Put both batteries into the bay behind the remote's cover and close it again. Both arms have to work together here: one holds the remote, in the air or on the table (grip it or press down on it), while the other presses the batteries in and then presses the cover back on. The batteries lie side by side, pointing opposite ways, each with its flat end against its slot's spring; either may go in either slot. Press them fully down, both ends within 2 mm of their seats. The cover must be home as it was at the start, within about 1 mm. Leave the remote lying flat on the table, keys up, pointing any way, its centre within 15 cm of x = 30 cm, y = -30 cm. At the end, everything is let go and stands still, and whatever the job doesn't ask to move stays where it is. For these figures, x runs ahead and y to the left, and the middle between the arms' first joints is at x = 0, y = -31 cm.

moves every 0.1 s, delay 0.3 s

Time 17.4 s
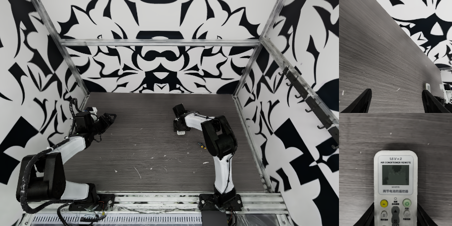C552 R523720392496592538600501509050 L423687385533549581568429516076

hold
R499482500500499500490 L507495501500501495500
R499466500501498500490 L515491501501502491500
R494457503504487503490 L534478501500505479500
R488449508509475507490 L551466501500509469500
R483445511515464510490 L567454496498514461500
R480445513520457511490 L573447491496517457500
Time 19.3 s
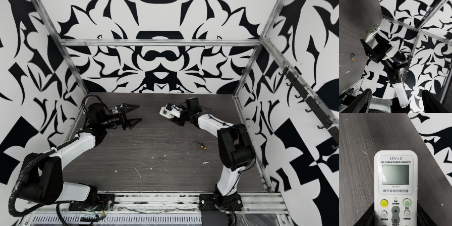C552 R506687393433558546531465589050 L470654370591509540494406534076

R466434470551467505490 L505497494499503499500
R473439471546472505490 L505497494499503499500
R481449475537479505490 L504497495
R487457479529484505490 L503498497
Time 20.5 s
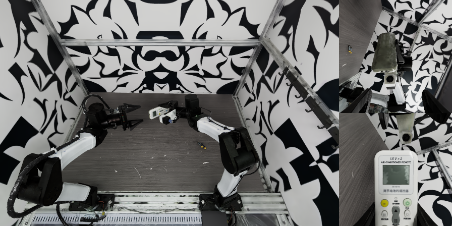C552 R491664384408524532492410543050 L472652368593507535493407537076

R499495498
hold
R500503501
R500504502
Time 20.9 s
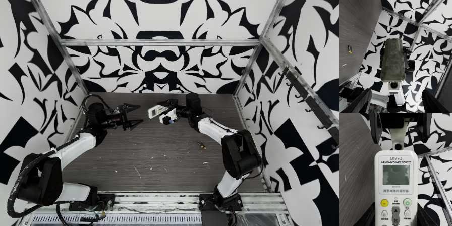C552 R490658382406519530493407536050 L472652368593507535493407537076

R500504502
R500504502
R500503502
R500503501
R500503501
R500503502
R500503502
R500503501 L507500501
R500503501 L515499503501500500500
R500503501 L523500506
R500502501 L526503511501499501500
R500502501 L523506514
L519507514499497501500
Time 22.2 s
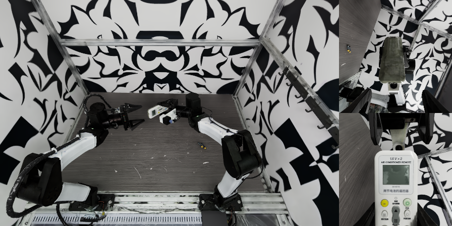C552 R490658382407519530493407537050 L476651367594506533493407535076

L513506512500496500500
L510505511500497500500
L505505509499497500500
L502503507
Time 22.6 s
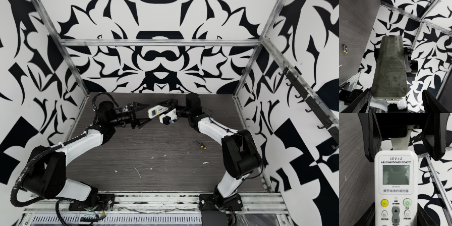C552 R490658382407519530493407537050 L483652369594506532494407535076

L501504505
L501504504
L501504504
L501504504
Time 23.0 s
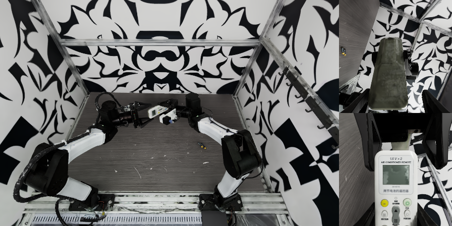C552 R490659382407519530493408537050 L484652370594506534494406534076

L500504503499499500491
L500503502499499500491
L500501501500499500482
L500501500500500500482
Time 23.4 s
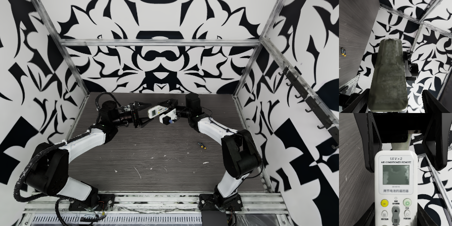C552 R490659382407520530493408538050 L485653371594506535493407535071

L500499500501500500482
R500502498 L500496499502500500483
R500502498 L500495499502500499486
R500502498 L500495499502500499491
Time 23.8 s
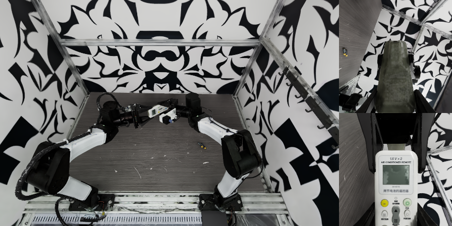C552 R490658383407519531494407537050 L485654371593508535494407537050

R500502498 L500495499502500499491
R500502498 L500496499502500500491
R500502498 L500496499
R500502498 L500496499
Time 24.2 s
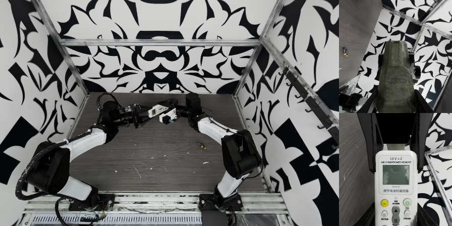C552 R490658383407519531494407537050 L485654371593508535494407537049

R500502498 L500496499
R500502498 L500496499
R500502498 L500496499
R500502498 L499496499
R499502498 L499496499
R499502498 L499496500
R499502498 L499496500
R499503498 L499497500
R499502498 L499497500
R500502498 L499497500
R500503499 L499497500
R500503499 L499498500
R500503499 L500498500
R500503499
R500503499
R500503499
R500503499
R500503499
R500503499
R500503499
R500503499499499500526
R500503499499499500526
R500501501500500500517
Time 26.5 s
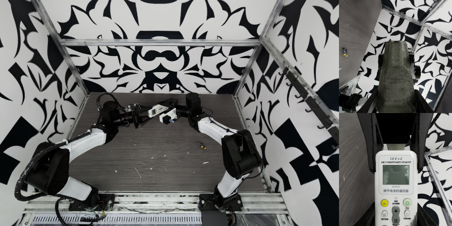C552 R490658382407519531494407537050 L485654371593508535494407537049

R501497505502503501500 L500503501
R501497505501503501500 L500503501
R501497505501503501500 L500502501
R508496503501503501500 L501503501
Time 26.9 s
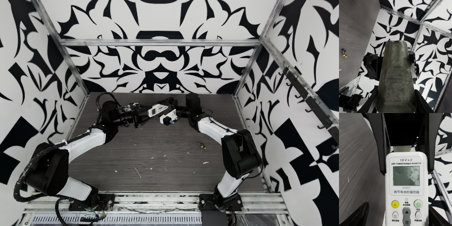C552 R490659381406520528491408538075 L485653371593507535494406534049

R515495501501503501500 L500502501
R529492496499503501500 L501507502502500502490
R542489490497503500500 L502511504507499505490
R542493495486508499500 L502523508520499512490
R534498501475513497500 L501536515530497519490
R521507503463516496500 L502549516537498525490
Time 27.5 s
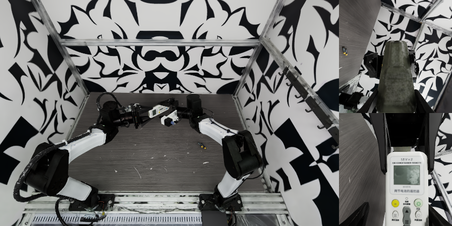C552 R494659379406520527492408539075 L486653369595507532496406533049

R515512504455520495500 L503557515541498529490
R516512503453524494500 L509562507542500532490
R517511501453527492500 L515569498540503534490
R520512498455530491500 L524579485537505535490
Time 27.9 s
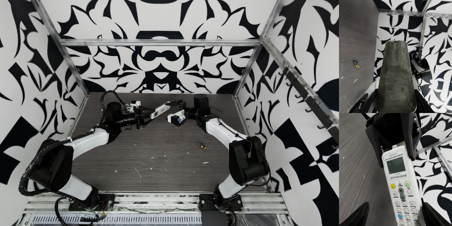C552 R501663378410532529494424565075 L487659373593511536512401499049

R520515493455530489500 L527586476534506536490
R522519489458531488493 L534589460532509536490
R522517489461531487493 L540588448530511537490
R521518488465531486486 L539587435530514538490
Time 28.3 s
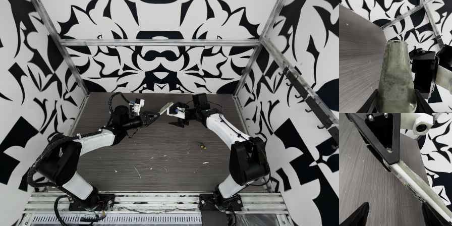C552 R506671375422556527509466594075 L493671374588518544538418457049

R519517488468531486486 L538586426530517538490
R518517488473531485486 L532582419530521539490
R517516490477530484486 L529579415530523539490
R518513493482530483486 L520576424523523533490
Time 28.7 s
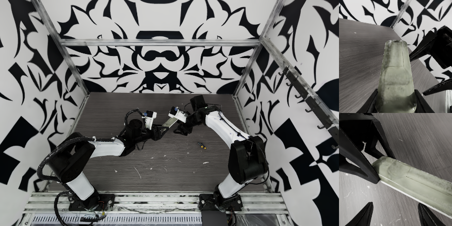C552 R516685364443581512537512592056 L503687365580527553559454434049

R519513496486530482489 L513575434516522528490
R519513501491528482494 L506571449507519521490
R520516500493525482500 L502560462502515514490
R520523497494519484500 L492546483500507509490
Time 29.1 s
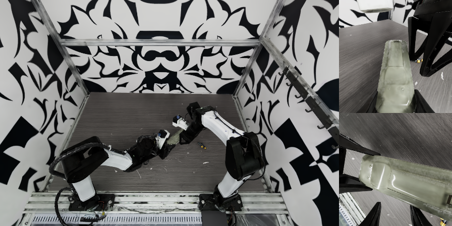C552 R524695351466594491566530569037 L510701350576534555560492421049

R517528495495514488500 L487538493499502507490
R512524499498508492500 L485535494498500507490
R506517506502505495500 L485536493497500507490
R504508510504503497500 L485531494497500506490
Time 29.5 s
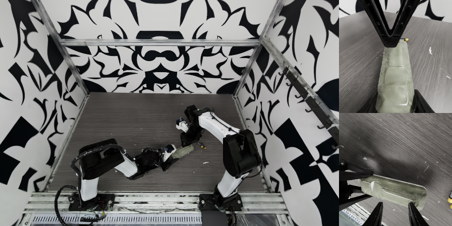C552 R528702349478597487582526552035 L515711341581537545549500413049

R503503510505502498500 L485526495497499506490
R503500510505501498500 L485523494496499508490
R504499509504501498500 L485523494495500510490
R504499508504501498500 L485523494494500511490
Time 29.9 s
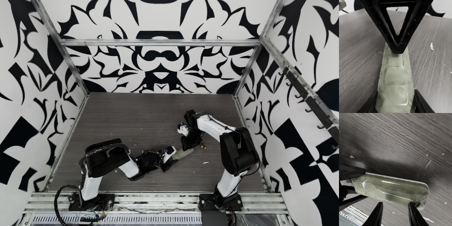C552 R529707348480597486584525549035 L515715341581537545548500412049

R504498507504501498500 L485523494493500513490
R503498506503501498500 L486521494493500512490
R503498504 L486521495494500510490
R502498503 L486523494494500509490
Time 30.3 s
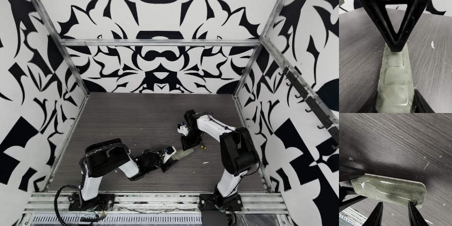C552 R529707349480597488584523549035 L514715341580540544548501412049

R501497502 L486524494494500509490
R500497501 L486523494495500509490
R499497501 L487521494495500508490
R499497501 L489517495496500506490
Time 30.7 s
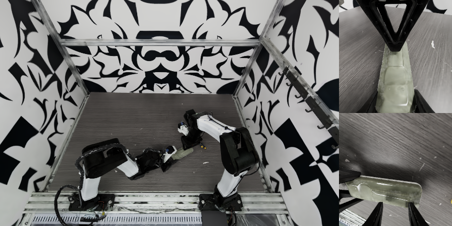C552 R530707350482598489585521549035 L514715341579542544548501412049

R499497501 L491513495497500505490
R499497501 L494508497498500503490
R499497501 L494508497498499503490
R499497501 L495508497499500503490
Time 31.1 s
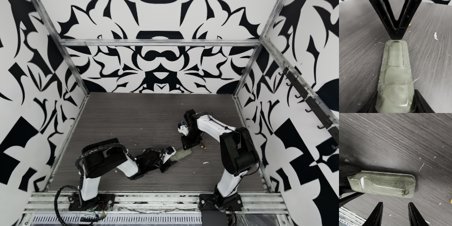C552 R530707350482598489585521549035 L512718340578546543548500412049

R499497501 L496508497499500503490
R499497501 L496508498499500503490
R499498501 L497508498499500503490
R499498501 L497508498499500503490
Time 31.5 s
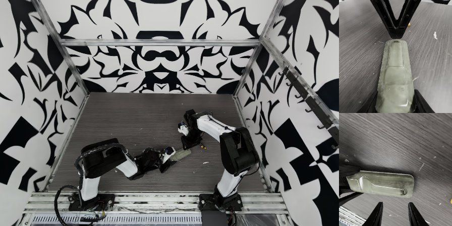C552 R530707350482598489585521549035 L512718340578546543548500412049

L497508498
L497507498
L497507498
L497507498
L497507498
L497507498
L497507498
